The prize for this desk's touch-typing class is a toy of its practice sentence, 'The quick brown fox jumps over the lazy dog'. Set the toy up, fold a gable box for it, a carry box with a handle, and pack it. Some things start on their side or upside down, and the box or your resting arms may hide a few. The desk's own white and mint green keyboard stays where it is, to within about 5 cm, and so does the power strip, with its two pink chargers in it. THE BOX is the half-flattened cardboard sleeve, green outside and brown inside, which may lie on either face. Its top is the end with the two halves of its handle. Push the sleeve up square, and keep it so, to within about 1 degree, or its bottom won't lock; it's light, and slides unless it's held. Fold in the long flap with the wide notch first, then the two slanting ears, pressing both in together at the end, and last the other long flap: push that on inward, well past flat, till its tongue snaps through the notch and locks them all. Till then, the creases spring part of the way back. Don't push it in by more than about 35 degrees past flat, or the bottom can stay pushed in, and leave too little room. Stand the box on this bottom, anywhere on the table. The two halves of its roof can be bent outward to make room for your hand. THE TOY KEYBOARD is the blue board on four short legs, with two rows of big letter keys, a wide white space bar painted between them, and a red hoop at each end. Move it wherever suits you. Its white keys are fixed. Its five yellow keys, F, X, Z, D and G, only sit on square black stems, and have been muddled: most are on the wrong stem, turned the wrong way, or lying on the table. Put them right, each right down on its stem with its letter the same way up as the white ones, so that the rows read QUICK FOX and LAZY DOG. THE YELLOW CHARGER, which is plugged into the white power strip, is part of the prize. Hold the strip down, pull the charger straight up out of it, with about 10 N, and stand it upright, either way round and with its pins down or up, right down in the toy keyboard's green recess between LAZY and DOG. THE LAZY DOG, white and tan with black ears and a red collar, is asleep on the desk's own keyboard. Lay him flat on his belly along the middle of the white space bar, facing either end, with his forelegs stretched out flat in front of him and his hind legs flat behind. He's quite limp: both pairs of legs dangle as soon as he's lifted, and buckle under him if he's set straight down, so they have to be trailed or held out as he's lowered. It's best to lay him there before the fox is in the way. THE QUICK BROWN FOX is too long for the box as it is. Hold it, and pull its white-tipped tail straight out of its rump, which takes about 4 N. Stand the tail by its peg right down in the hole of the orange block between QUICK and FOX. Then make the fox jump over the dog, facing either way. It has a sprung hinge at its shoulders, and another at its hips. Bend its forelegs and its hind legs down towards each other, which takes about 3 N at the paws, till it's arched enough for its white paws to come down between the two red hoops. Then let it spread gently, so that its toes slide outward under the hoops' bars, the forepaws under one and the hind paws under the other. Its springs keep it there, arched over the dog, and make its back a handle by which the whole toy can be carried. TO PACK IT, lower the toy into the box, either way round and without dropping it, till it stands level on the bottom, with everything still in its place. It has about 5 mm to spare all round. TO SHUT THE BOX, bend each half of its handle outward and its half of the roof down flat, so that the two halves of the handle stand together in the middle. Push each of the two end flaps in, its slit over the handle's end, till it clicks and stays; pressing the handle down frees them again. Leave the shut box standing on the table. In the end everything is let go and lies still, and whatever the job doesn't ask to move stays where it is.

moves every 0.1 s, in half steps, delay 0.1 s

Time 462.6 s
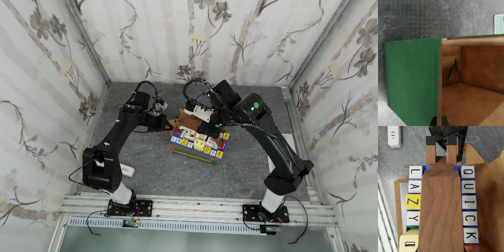C560 R512662341449584520539502592028 L481703361571570507570431479003

R488452510512500518490 L497500462500512494497
R488452510512500518490 L498500470498510494497
R488450510512500520490 L500500472498508496497
R488450510514500520490 L500498476498508496497
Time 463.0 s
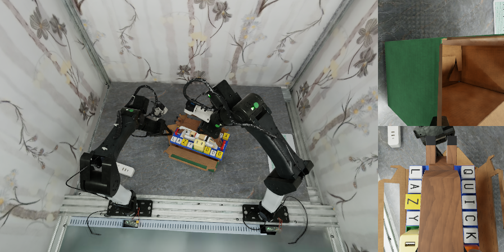C560 R512662341450584519539502592028 L481703355572570503568431475003

R488450510514500520490 L500496476500508496497
R488450512514500520490 L502498480498506496497
R488450512514500520490 L502498486498504496497
R488450510514500520490 L502498492
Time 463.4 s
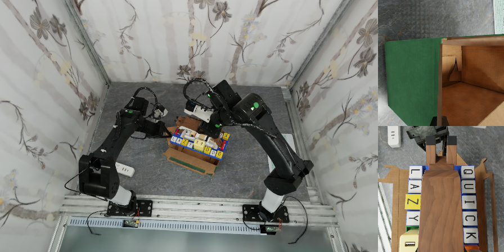C560 R512662341450584519539502592028 L480703353571570501568432473003

R488450510514500520490 L504504494
R488450512514500520490 L504510496
R488450512514500520490 L504510496
R488450510514500520490 L504504500
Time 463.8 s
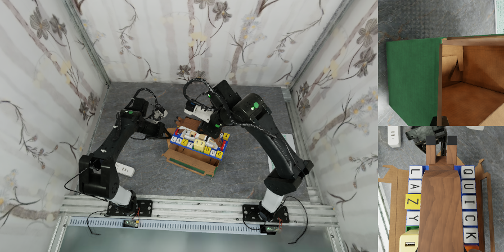C560 R512662341450584519539502592028 L480704352571570500568431473003

R488450510514500520490 L504502502
R488450512514500520490 L504502502
R488450512514500520490 L504500502
R488450512514500520490 L504500502
R488450510514500520490
R488450510514500520490 L502500502
R488452510512500518490 L502500502
R488454508512500518490 L502502502
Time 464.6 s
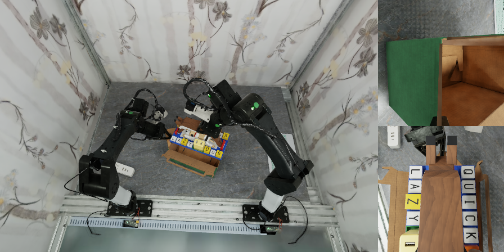C560 R512661341449584520539502592028 L480704351572570500567431473003

R490454508512500518490 L502500502
R490456508512500518490 L502500502
R490456508512500518490
R490456508512500518490
R490456508510500516490
R490456506510500516490
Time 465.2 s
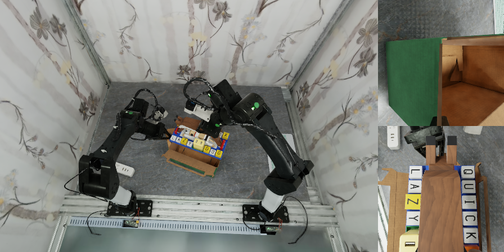C560 R511661341449583520539502592028 L480704351572569500567431473003

R490458506510500516490
R490466504508500514490
R490468504508500514490
R490468504508500514490
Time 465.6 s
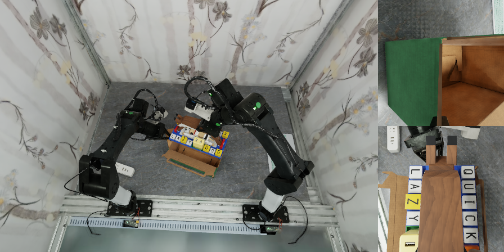C560 R511660342448582522540501592028 L480704351573569500566430473003

R490470504508498512490
R492470502508498512490
R492470502506498512490
R492470502506498512490
R492470502508498512490
R492470502508498512490
R492470502506498512490
R488482502508498514490
R484494504508498516490
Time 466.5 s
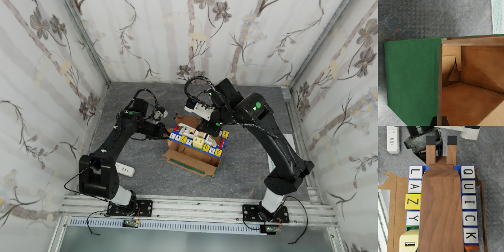C560 R511659342447582522540501592028 L480704351573569500566430473003

R482504504510498516490
R480496506512498520490
R478488508516498522490
R478486508516498524490
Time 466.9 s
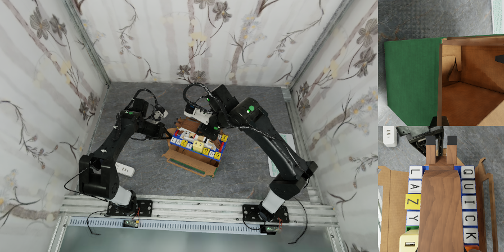C560 R511668342449584520540502592028 L480704351573569500566430473003

R482488506516498524490
R484488506514498522490
R484482506514498520490
R482468508514498520490
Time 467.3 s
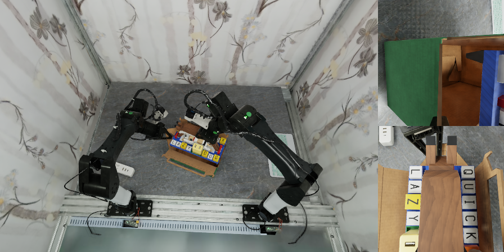C560 R511675342448583521540502592028 L480704351573569500566430473003

R484466508514498520490
R486466504512498520490
R490470502512498518490
R490472502510498518490
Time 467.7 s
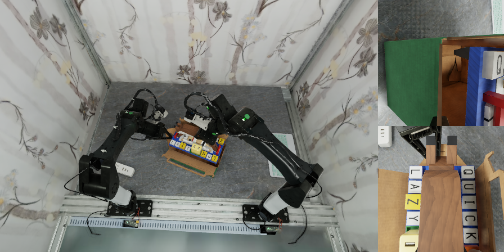C560 R510677343447581523540501592028 L480704351573569500566430473003

R490472504510498516490
R490470504510498516490
R490464504510498516490
R490460502512498518490
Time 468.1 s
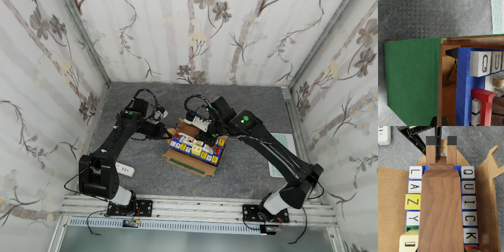C560 R510680343447582522540501592028 L480704351573569500566430473003

R490456502512498518490
R492456502510498516490
R490454502510498516490
R490456502510498516490
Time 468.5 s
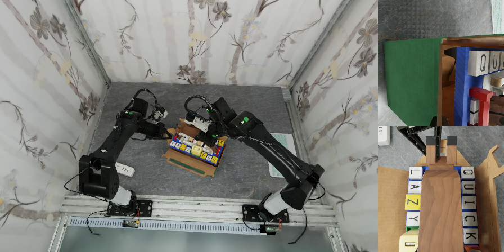C560 R510680343446581523540501592028 L480704351573569500566430473003

R490456502510498516490
R490456502510498516490
R496460502510496514490
R502464502508496510490
R502480502508496508490
R500498502506496508490
R498498498506496508490
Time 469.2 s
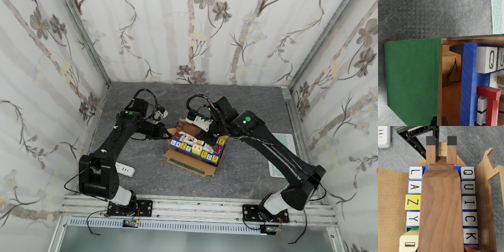C560 R511679343445580524540501591028 L480704351573569500566430473003

R496500500506496508490
R492492502508496510490
R490490504510496510490
R492484504510496510490
